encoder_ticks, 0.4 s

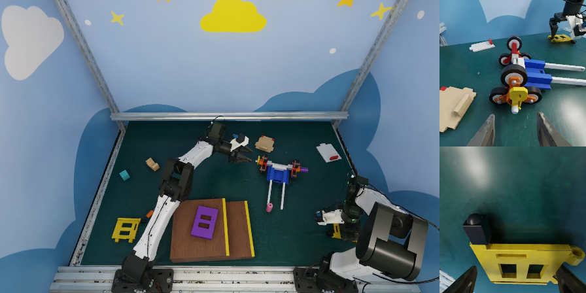R joints -25 84 40 -47 12 -105, 172 -430 23, -11 -19 -98, 98 -20 -7, 87. L joints -25 160 136 -24 71 49, 483 -88 70, -19 -95 -25, -98 21 -3, 44. Camera -126 36 892, 63 1 -78, 0 -100 -1
1764,3007,2508,1514,2189,855,87,1766,3866,3596,1770,2855,2603,44

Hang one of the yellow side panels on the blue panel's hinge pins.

1758,3009,2500,1539,2187,844,89,1763,3862,3585,1780,2851,2595,44
